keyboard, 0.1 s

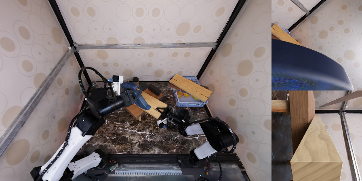R 163 740 434, -84 5 55, -4 -100 4, 19. L 8 413 336, 85 4 53, 35 -79 -50, 28. Camera 891, -1 76 65, 100 1 0

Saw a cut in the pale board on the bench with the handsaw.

R> d2 f2 w2 x19 L> x28
